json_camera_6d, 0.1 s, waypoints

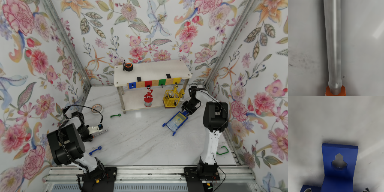R 333 136 988, -16 66 74, 68 62 -40, 49. L -386 298 879, 2 64 77, 48 67 -57, 44. Camera 878, -1 -64 -77
{"right": {"position": [0.333, 0.136, 0.988], "rotation": [0.718, -0.434, 0.545, 0.677, 0.619, -0.399], "gripper": 0.049}, "left": {"position": [-0.386, 0.298, 0.879], "rotation": [0.878, -0.379, 0.291, 0.478, 0.670, -0.568], "gripper": 0.044}}

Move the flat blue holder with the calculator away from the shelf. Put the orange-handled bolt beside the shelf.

{"right": {"position": [0.332, 0.140, 0.992], "rotation": [0.712, -0.423, 0.560, 0.682, 0.605, -0.411], "gripper": 0.050}, "left": {"position": [-0.387, 0.298, 0.879], "rotation": [0.878, -0.377, 0.294, 0.478, 0.667, -0.572], "gripper": 0.044}}
